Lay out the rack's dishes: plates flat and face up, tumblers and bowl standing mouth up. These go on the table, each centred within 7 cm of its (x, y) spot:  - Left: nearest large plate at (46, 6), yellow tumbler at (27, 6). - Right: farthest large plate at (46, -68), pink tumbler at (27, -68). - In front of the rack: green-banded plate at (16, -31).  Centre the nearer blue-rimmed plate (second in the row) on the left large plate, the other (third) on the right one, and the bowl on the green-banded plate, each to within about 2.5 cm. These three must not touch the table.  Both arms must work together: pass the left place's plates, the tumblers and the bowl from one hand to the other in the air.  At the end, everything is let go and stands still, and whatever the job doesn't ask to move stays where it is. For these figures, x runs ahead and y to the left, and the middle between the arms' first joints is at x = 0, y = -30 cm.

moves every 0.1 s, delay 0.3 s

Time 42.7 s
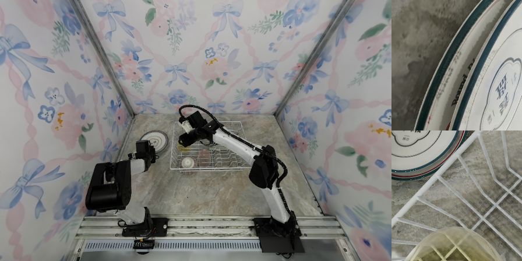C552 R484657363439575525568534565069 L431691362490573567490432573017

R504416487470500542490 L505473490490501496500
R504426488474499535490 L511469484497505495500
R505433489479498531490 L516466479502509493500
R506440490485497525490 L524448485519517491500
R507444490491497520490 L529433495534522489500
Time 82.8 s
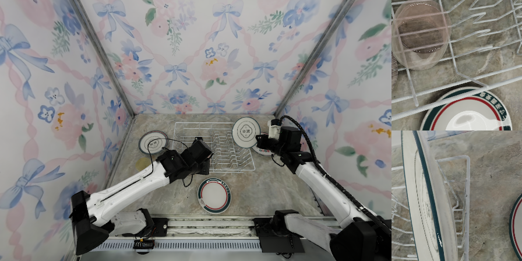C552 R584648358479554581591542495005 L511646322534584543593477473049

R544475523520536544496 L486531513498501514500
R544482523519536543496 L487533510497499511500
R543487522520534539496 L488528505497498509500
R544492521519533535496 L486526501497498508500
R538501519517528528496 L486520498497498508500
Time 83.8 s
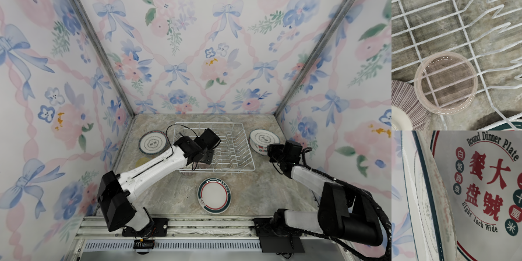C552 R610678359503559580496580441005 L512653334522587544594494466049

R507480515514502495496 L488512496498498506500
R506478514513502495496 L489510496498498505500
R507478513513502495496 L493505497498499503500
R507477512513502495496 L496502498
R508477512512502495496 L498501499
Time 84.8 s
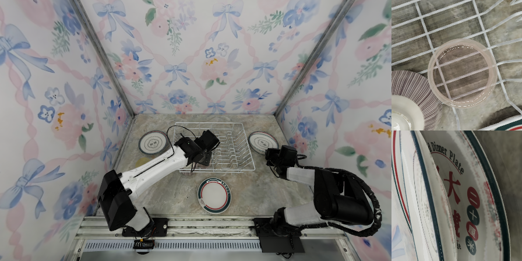C552 R611685359505559580492580441005 L509656333516589542594499467049

R502478512510499497496
R501482510508499497496
R501485508506499498496
R501489506505499499496
R500492504503500500496
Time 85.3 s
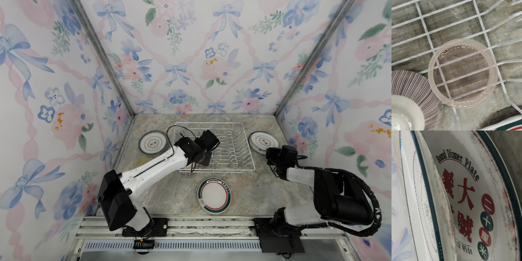C552 R612682361507554584494584446005 L509656333516589542594499467049

R499494503
R499496502
R500497501
R500497501
R500497501
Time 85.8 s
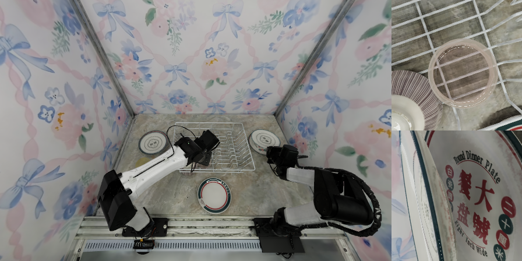C552 R612680362507551586495586449005 L509656333516589542594499467049

R500497501
R500497501
R499498501
hold
hold
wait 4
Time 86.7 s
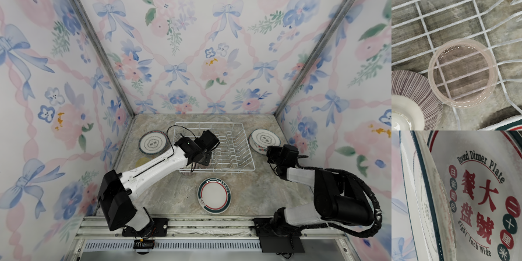C552 R612679363507550586495586450005 L509656333516589542594498467049

R500501501501500499496 L505505506502500499540
R501501502 L510510512503501498540
R501505503502500499496 L514520519503501498525
R501509504 L515528523502501498505
R500517504 L514533523
R499524501 L513534522
R499526499 L511531519502501499500
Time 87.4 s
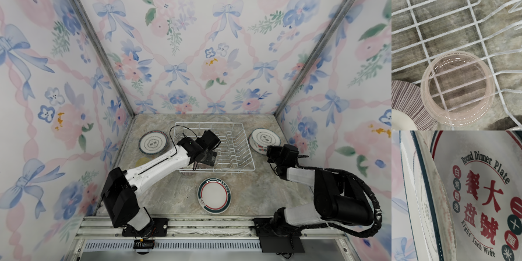C552 R613678364508548587495588452005 L511661337517589542595498468093

R498527497 L509528516
R497526494498500500496 L506521511501501500500
R496526491496500500496 L502516507
R496520491496500500496 L502509504
R497516492497500500496 L501504502
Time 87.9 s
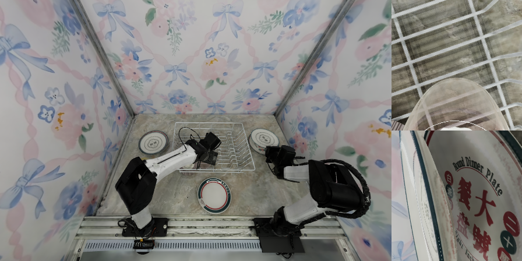C552 R613685365508548587495588452005 L514675343516590541595498468093

R497515492 L501503500
R497516491497500500496 L501503500
R497517491496500501496 L500503499
R497517490496500501496 L500503499
R497515491496500501496 L500503499
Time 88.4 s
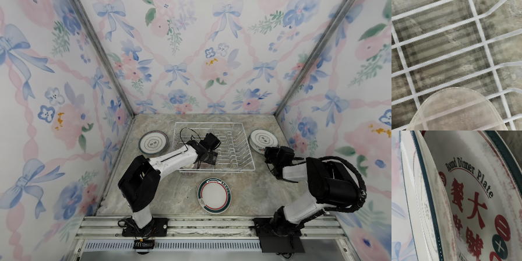C552 R613685366508547588495588453005 L514676344516589542595498468093

R497510494497500500496
R498510495496500500496
R498509496496500500496
R499509495496499501496
R499509495496499501496
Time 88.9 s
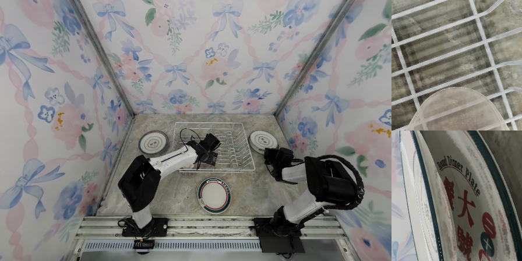C552 R613687364508547588495588453005 L514677344516589542594498467093

R499509496496499501496
R499509496496500501496
R499509496496500501496
R499508496496500501496
R499508496496500501496
R499508496497500501496
R499508496497500500496
R499508496497500500496
R499507496497500500496
R499507496497500501496
R499507496497499501496
R499507496497499500496
R499507496497500500496
R500507496497500500514 L499500500499500501460
R499506496497500500514 L499500500499500501460
R500503498498500500511 L500500500499500501460
L499500500499500501460
L499500500499500501460
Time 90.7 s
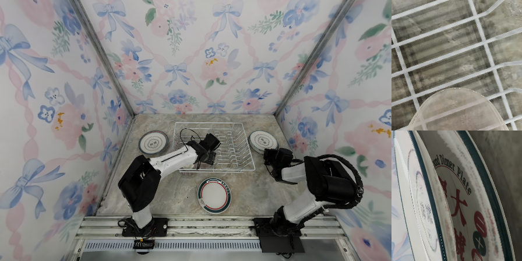C552 R612690363507550586495587450016 L515677344517589542594498467070

L499500500500500501460
R501498501496500500500 L498490498499500502490
R502497503492500500500 L496481497
R501497500487500501500 L497463494497499500490
R500497497484500501500 L499448492497499496490
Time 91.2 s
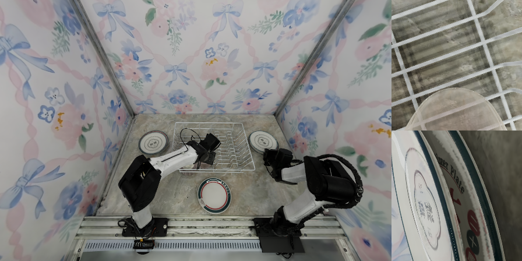C552 R612689363507550586495586450016 L515677344516589542594498467070

R500493495484500501500 L508433487491497485490
R500489495484501500500 L516425482485495475490
R500486495484501500500 L525420480476492464490
R501485496484501500500 L531418478470490456490
R501487496483501500500 L534421478466490452490
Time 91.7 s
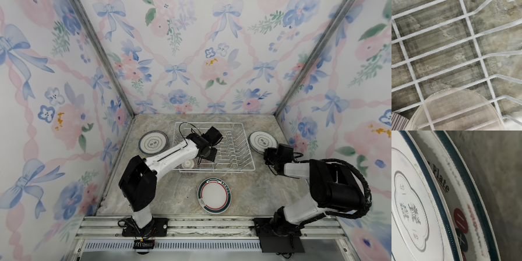C552 R612691362505567574494574433017 L517663342521592532594490468070

R502489496481501499500 L537427477463492451490
R500479490484500499500 L537431481464495453490
R499470486488499499500 L537431486466497455490
R489465476495495504500 L533438490470499460490
R479462469501491509500 L529442492474500464490
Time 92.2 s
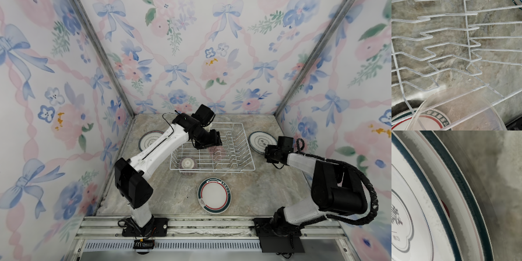C552 R611690359502584554492554416017 L526637339562578508578438497070

R465447470516484515500 L523449493480502470490
R454437471528479520500 L519454495484503475490
R447425472540476522500 L514465496490503481490
R443416475548474524500 L510473498494503486490
R442414474551472524500 L506476498498503489490
